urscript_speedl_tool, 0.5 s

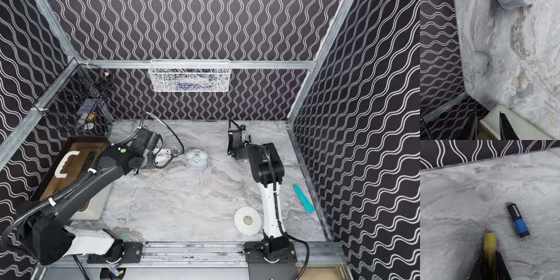R 195 869 683, 33 59 74, 93 -6 -36, 14. L -237 655 452, -6 77 63, 6 64 -77, 27. Camera 883, 1 78 63, 100 -1 0

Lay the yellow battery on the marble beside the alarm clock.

speedl(in_tool([-0.042, -0.008, -0.117, 0.41, 0.00, -0.25]), a=5) # right
rq_move(233) # right
speedl(in_tool([0.000, 0.000, 0.000, 0.00, 0.00, 0.00]), a=5) # left
rq_move(180) # left
